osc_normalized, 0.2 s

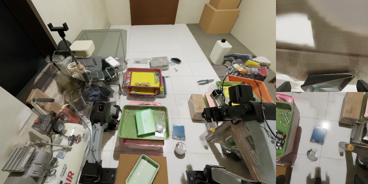R 251 -310 489, 45 7 -89, 13 -99 -1, 92. L 388 353 22, -7 41 -91, -98 -19 -1, 89. Camera -69 48 1041, 65 4 -76, 3 -100 -3

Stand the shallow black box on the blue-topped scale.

[0.000, 0.000, 0.000, 0.000, 0.000, 0.000, -1.00, -0.006, 0.003, -0.003, -0.001, 0.005, -0.001, -0.77]
